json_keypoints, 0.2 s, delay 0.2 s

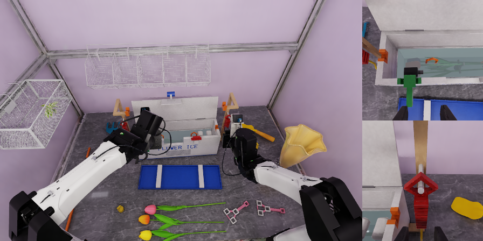R 439 -222 179, 95 1 -30, 1 -100 0, 30. L 378 112 224, 67 -3 -74, -1 -100 3, 37. Camera -62 11 809, 67 -3 -74, -5 -100 -1
{"right": {"points": [324.7, -223.7, 215.2, 438.6, -197.3, 178.6, 439.3, -247.1, 178.7]}, "left": {"points": [297.6, 115.1, 312.6, 378.0, 83.4, 224.7, 378.8, 139.9, 223.2]}}

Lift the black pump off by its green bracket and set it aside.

{"right": {"points": [324.7, -223.7, 215.2, 438.7, -196.8, 178.7, 439.3, -247.6, 178.8]}, "left": {"points": [289.9, 130.7, 286.6, 360.0, 102.7, 189.1, 359.3, 159.1, 188.7]}}
